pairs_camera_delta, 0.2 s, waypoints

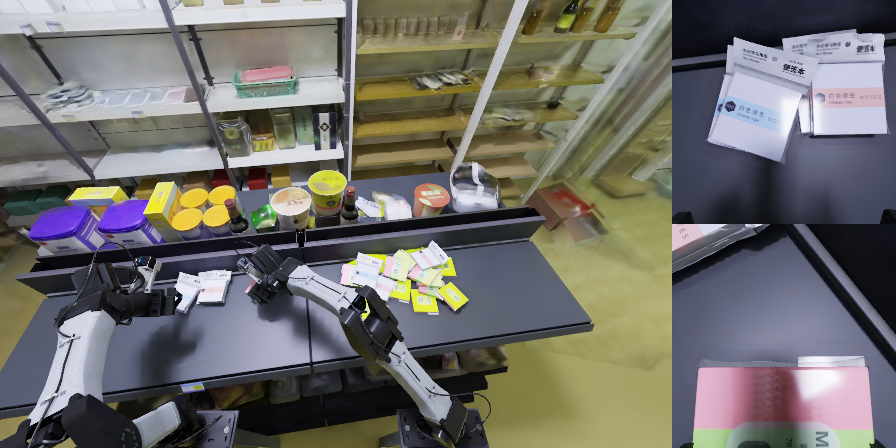R -236 204 873, -49 34 80, 46 -68 57, 76. L -476 204 743, 0 13 99, 100 -2 0, 90. Camera 854, -1 -65 -76

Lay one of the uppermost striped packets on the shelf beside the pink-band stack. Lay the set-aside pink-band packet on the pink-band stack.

R: position x=-17 y=+4 z=+8 rotation rx=+0.5 ry=+0.3 rz=+2.8 grip=-41 | L: position x=+0 y=+0 z=+0 rotation rx=+0.1 ry=-0.1 rz=+0.1 grip=+1
